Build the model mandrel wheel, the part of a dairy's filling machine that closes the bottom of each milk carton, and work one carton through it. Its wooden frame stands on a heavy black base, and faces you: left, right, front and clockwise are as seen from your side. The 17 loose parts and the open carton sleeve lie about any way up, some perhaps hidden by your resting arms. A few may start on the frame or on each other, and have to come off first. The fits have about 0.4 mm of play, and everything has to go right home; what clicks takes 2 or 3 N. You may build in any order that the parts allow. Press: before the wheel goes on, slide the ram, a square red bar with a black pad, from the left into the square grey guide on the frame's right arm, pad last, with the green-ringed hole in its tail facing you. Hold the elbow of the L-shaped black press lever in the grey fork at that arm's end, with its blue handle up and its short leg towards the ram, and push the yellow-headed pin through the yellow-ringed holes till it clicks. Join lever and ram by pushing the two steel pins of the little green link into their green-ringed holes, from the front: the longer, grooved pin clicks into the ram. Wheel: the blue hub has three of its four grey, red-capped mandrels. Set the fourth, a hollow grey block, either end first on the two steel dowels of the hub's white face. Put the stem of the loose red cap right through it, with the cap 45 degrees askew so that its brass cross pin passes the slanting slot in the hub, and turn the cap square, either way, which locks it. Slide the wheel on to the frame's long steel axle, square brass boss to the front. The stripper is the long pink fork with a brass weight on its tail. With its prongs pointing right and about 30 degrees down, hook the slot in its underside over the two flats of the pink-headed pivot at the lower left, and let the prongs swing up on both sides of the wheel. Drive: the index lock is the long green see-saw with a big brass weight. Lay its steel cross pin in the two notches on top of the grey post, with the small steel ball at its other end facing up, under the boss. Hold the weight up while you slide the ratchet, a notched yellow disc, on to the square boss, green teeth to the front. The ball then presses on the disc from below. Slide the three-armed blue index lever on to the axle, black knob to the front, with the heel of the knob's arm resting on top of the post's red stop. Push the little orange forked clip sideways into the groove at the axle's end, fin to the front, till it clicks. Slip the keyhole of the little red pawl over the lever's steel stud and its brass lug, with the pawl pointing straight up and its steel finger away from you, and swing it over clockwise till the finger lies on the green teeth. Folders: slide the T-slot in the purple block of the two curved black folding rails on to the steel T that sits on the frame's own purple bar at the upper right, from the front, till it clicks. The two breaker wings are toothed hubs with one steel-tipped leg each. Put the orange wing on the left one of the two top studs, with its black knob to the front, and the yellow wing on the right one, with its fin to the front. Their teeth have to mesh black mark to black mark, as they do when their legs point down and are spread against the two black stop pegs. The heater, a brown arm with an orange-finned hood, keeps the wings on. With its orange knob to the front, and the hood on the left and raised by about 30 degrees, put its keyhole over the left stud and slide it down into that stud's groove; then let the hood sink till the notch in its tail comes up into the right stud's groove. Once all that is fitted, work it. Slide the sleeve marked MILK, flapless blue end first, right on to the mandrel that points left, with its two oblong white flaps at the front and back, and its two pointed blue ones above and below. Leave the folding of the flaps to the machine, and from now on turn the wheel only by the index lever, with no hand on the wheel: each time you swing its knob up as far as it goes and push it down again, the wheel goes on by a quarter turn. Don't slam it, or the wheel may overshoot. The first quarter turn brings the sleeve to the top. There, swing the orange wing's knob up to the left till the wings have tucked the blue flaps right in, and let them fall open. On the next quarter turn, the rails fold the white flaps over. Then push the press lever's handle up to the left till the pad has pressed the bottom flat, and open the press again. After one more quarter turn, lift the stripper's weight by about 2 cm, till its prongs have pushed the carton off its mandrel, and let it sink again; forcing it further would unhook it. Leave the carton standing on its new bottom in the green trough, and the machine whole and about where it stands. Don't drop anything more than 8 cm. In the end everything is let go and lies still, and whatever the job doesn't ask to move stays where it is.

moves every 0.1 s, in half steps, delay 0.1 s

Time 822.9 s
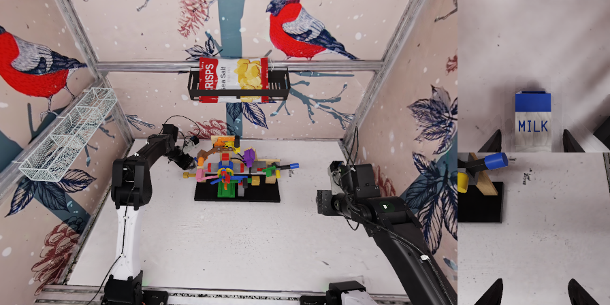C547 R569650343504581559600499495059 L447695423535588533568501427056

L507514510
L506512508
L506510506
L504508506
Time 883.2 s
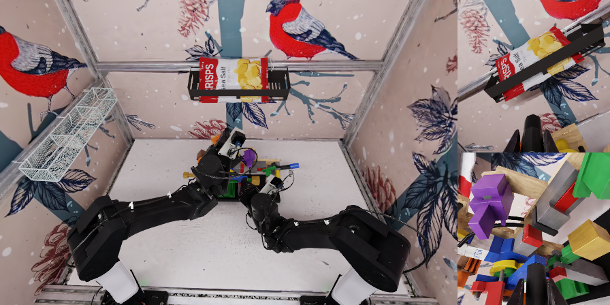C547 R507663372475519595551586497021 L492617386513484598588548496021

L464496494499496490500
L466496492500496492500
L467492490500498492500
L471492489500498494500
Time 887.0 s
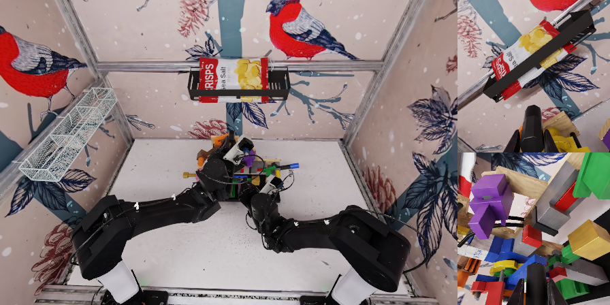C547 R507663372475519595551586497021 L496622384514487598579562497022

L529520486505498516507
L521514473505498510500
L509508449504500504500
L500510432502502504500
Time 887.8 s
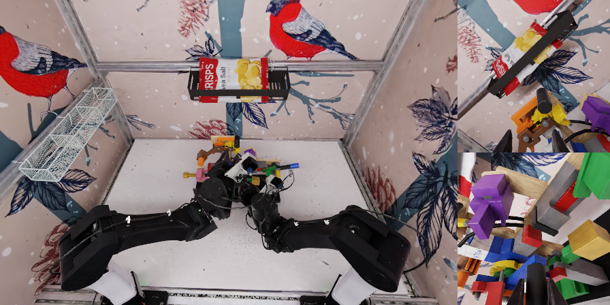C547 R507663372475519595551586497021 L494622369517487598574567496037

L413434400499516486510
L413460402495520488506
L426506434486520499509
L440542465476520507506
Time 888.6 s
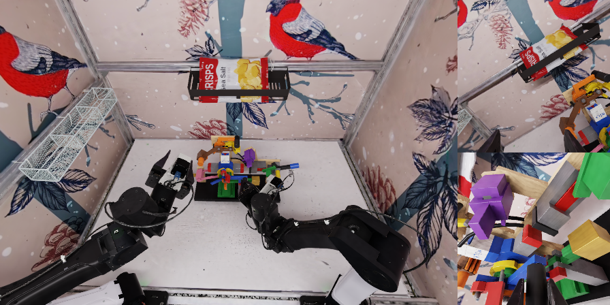C547 R507663372475519595551586497021 L460611354520494598583553486058

L421658530403490491500
L412654505399482479500
L408644471400474467500
L407632447402466459500
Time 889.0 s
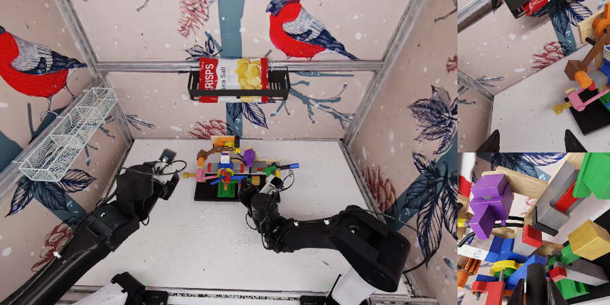C547 R507663372475519595551586497021 L443631362507536593588542477059

L420614426409462453500
L432596417417458450500
L458564430438468459500
L475540447456476468500
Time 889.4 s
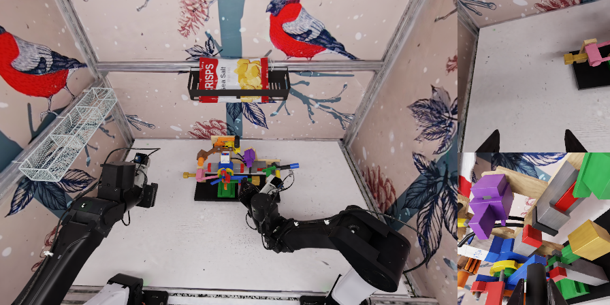C547 R507663372475519595551586497021 L426646354498570572598514489059

L496522468473490479500
L507512484483496487500
L510504495490500493500
L510498499494502496500
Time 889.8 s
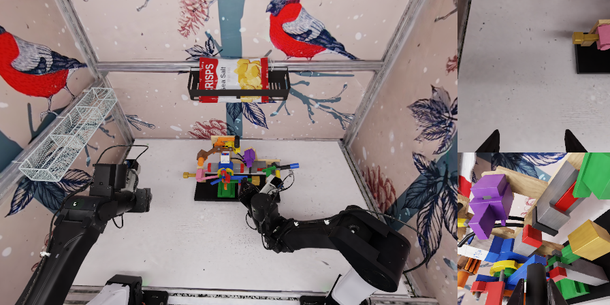C547 R507663372475519595551586497020 L423649348499578562600503497059

L508494504
L508494506
L506496506
L506496506
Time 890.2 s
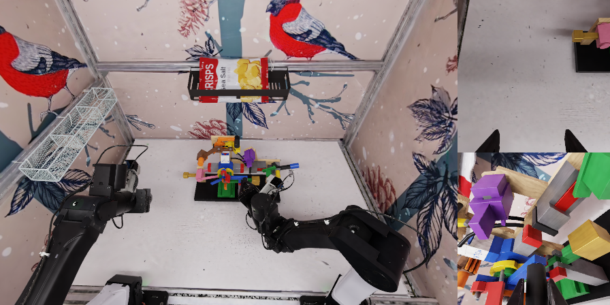C547 R507663372475519595551586497020 L423649347500579561600502498059

L506496506
L508496506
L508496506
L506496506
L504496504
L504496504
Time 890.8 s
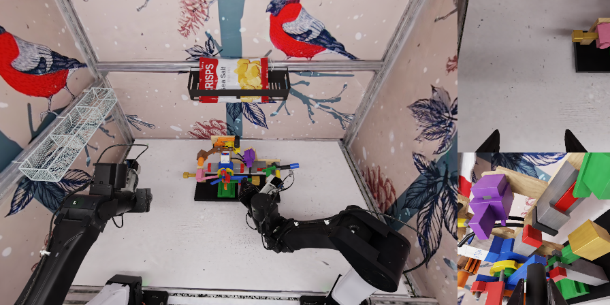C547 R507663372475519595551586497020 L424649348500579561600502497059

L504496504
L504496504
L504496504
L504496504
L504496504
L504498502
hold
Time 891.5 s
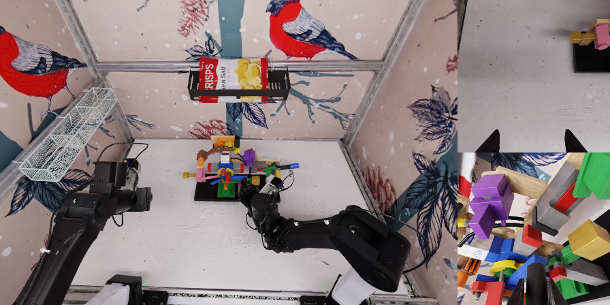C547 R507663372475519595551586497020 L424649348501579561600501497059

hold
hold
hold
hold
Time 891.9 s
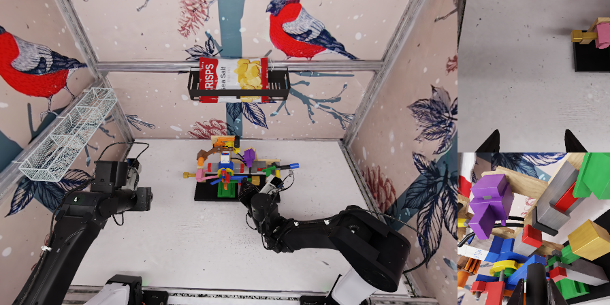C547 R507663372475519595551586497020 L424649348501580560600502497059

hold
R498502498497500490500
R498502496493500480500
R494484496494500464500
R490466497494500454500
R480450495495500446500
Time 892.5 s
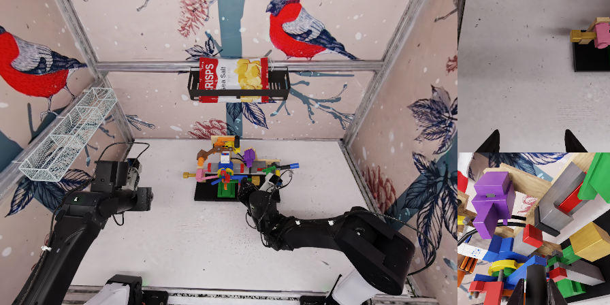C547 R506661372476522594558582495020 L424649348501580560600502497059

R474450495495502442500
R468464496495504438500
R466478496493506434500
R462494496492508432500
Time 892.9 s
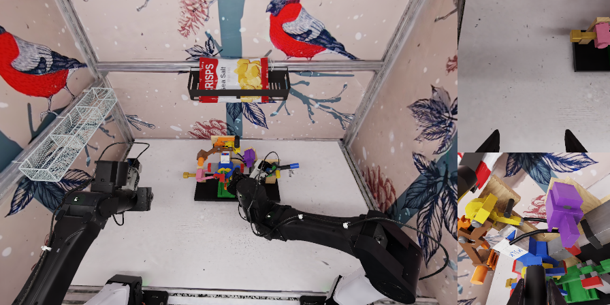C547 R499647372478525594572569498020 L424649348501580560600502497059

R462514500490508432500
R476532499491508440500
R484538499491508448500
R486534501494508458500
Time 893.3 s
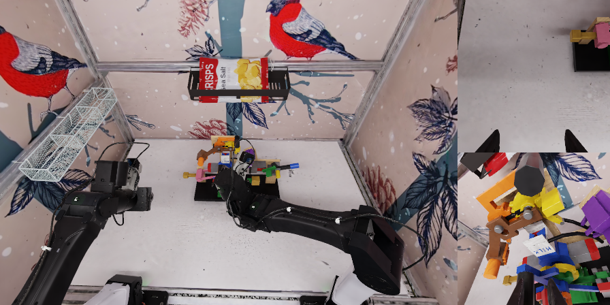C547 R490643372485530594586551498020 L424649348501580560600502497059

R480528501496506464500
R480530499496504468500
R486532499497504472500
R494526500497504478500
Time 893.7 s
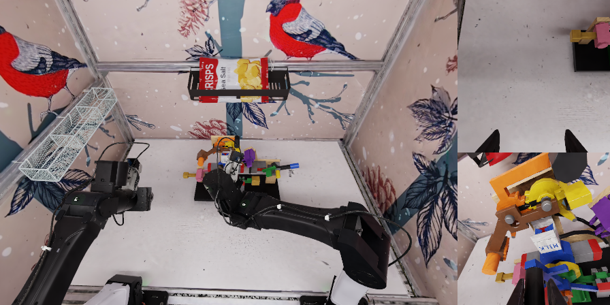C547 R486644372489532594591540497020 L424649348501580560600502497059

R494520502499504482500
R488518501499504484500
R484518501499504484500
R480518499499502486500
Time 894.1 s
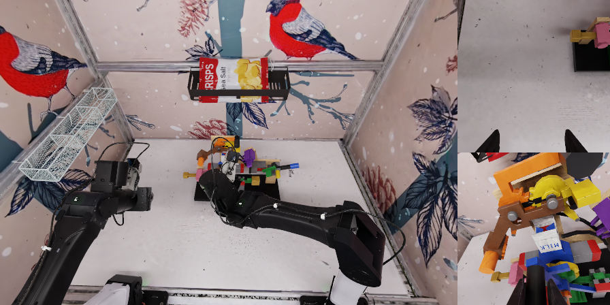C547 R486644372492533594593535496020 L424649348501580560600502497059

R482518497499500490500
R482518497498498492500
R482518497498496494500
R482518497498496494500
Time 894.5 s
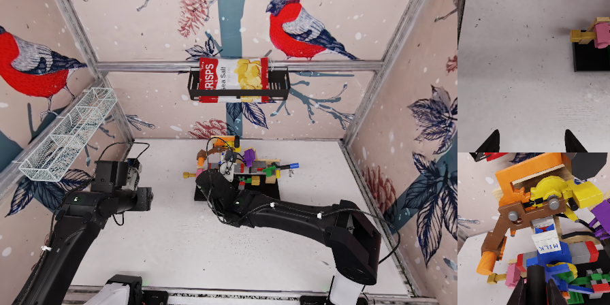C547 R486644373494533594594532494020 L424649348501580560600502497059

R482518497498496494500
R482518497
R482518497
R482518497
R482518497
R484516497
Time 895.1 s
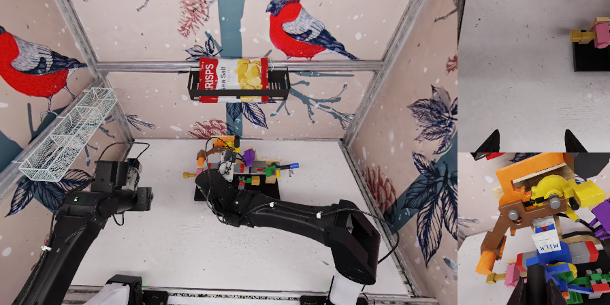C547 R485644373495533594595531494020 L424649348501580560600502497059

R486514497
R488512497
R488508495
R488504495
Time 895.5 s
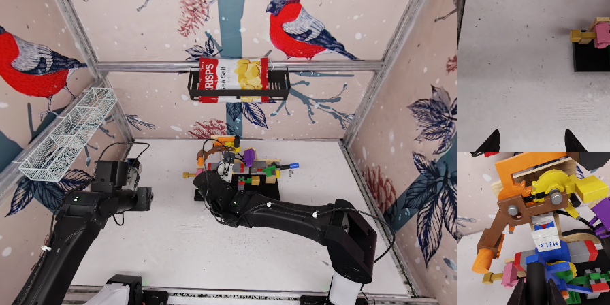C547 R485646373497533594595529493020 L424649348501580560600502497059

R488504497
R490504497
R488504495
R488504495
R490504497
R490504497
R490504497
R490504495
R490504497
R490504497
R490504497
R496500498500496508500
R504496502501498516500
R516496501501496524500
R526494499502494534500
R540490498502496538500
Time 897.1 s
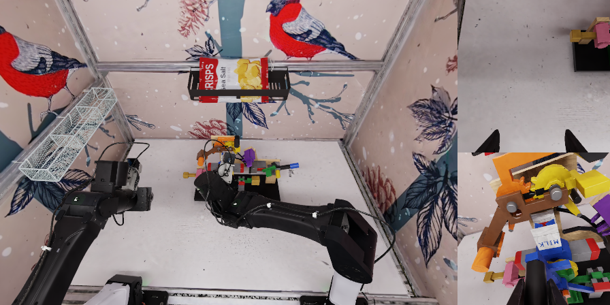C547 R485648372493534594595532495020 L424649348501580560600502497059

R554476501504502542500
R567470509506508542500
R573476510506512540500
R571484510506512538500
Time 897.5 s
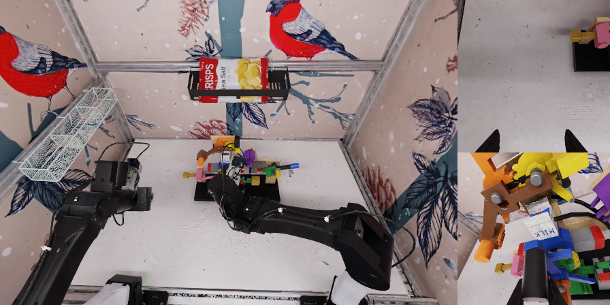C547 R488649371482534593589546500020 L424649348501580560600502497059

R569492508506510538500
R567498509506510538500
R571504508506512536500
R569510508504514536500
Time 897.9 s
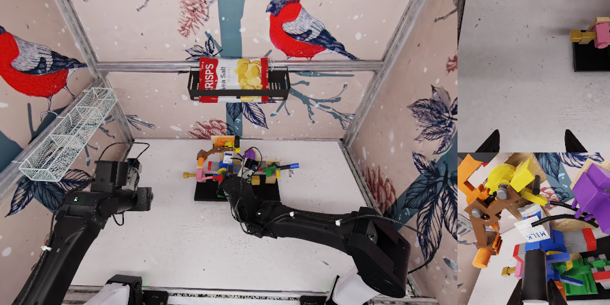C547 R493649370476529593580560501020 L424649348501580560600502497059

R567516509504514534500
R563518509504512534500
R558516507504512536500
R554512507506512538500
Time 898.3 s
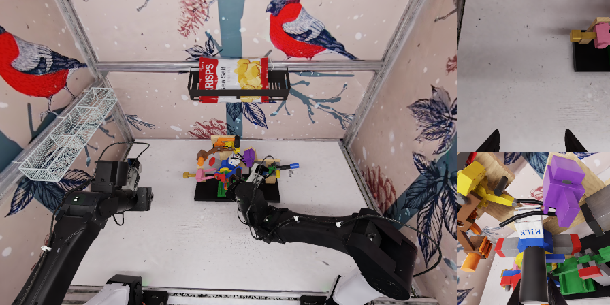C547 R498655371474527593571570500020 L424649348501580560600502497059

R548510507506512540500
R544510508506512540500
R541516510506512540500
R537514510506510530500
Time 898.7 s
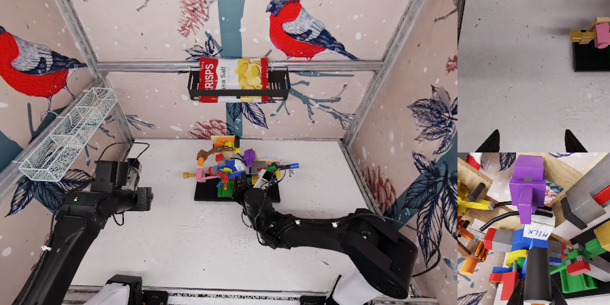C547 R501659370471522593559581500020 L424649348501580560600502497059

R534514508503510524500
R532508508503510520500
R532510508503512518500
R534518508501512514500
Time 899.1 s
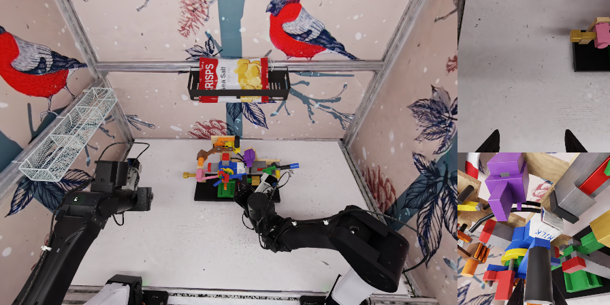C547 R502661370468518593551586501020 L424649348501580560600502497059

R536514506501512512500
R536512506500512508500
R536514506500512508500
R538518508498514506500
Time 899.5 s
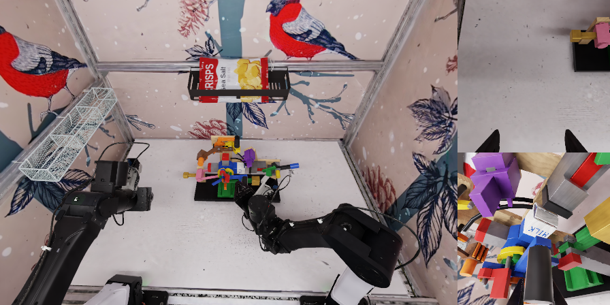C547 R502663370467517593547588501020 L424649348501580560600502497059

R538518506498514504500
R538510506498512502500
R538506508498512502500
R538506508498512502500
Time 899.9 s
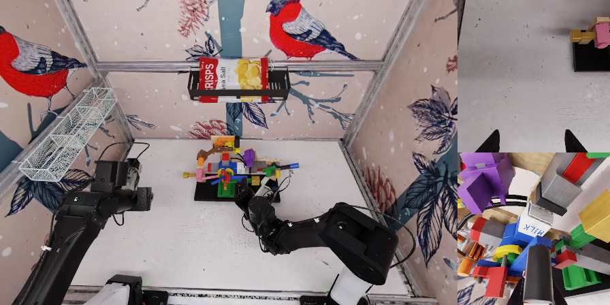C547 R502665370467517593546589500020 L424649348501580560600502497059

R536506506498514502500
R536506506500514502500
R536506506500514502500
R536506506500514500500
